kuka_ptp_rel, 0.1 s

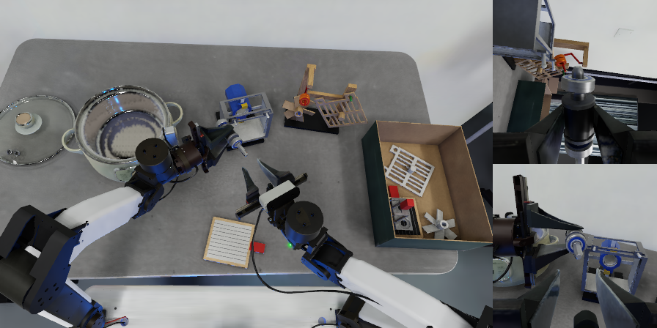R joints 49 65 32 25 18 1, 301 -58 219, 86 49 -17, 50 -87 0, 33. L joints -29 98 49 51 26 -98, 390 -5 216, 57 -82 0, 12 8 99, 26. Camera 15 -4 852, 42 -6 -90, -1 -100 6

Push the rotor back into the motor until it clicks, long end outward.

R: PTP_REL {A1 -0.02, A2 0.03, A3 0.09, A4 0.01, A5 -0.01, A6 0.00}
R: GRIP(34.0)
L: GRIP(0.0)
